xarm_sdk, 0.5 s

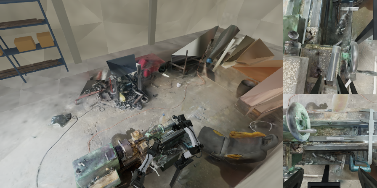R 273 -356 449, 47 1 -88, -1 -100 -1, 92. L 201 -66 329, 22 -55 -81, -97 -9 -21, 22. Camera -287 427 1765, 63 -38 -68, -51 -86 0
right.set_servo_cartesian([273.3, -355.5, 449.3, -179.2, -28.0, -1.0])
right.set_gripper_position(850)
left.set_servo_cartesian([200.7, -66.1, 329.2, -165.7, -33.6, -92.6])
left.set_gripper_position(203)

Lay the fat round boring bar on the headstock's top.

right.set_servo_cartesian([273.3, -355.5, 449.4, -179.2, -28.0, -1.0])
left.set_servo_cartesian([197.7, -70.8, 321.3, -166.0, -33.0, -93.3])
left.set_gripper_position(214)
